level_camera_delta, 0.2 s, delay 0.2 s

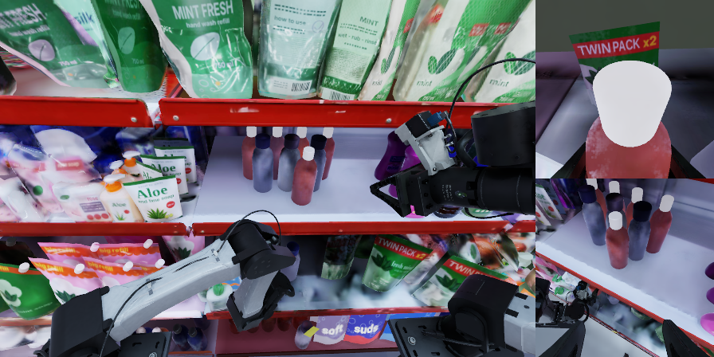R 235 279 328, -41 57 71, 87 0 50, 70. L -14 724 427, -11 30 95, 99 5 10, 60. Camera 831, 2 64 77, 100 -3 0

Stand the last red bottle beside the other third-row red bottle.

R500500500500500500499 L527409426509508495487
